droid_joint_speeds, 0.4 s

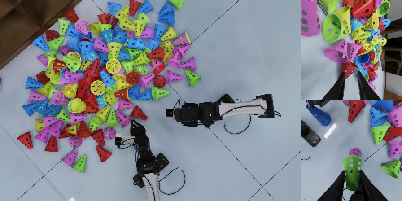R joints 54 57 58 -74 -1 9, 108 -70 166, 15 25 -96, 71 -70 -7, 36. L joints -31 38 16 -15 -12 -81, 237 134 94, 77 -22 -59, 45 -47 76, 29. Camera 206 40 1499, 4 -3 -100, -67 -74 0

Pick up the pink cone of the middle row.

[-0.01, 0.00, 0.00, 0.01, -0.01, 0.00, 0.72, 0.06, 0.22, -0.06, 0.28, 0.00, -0.08, 0.68]
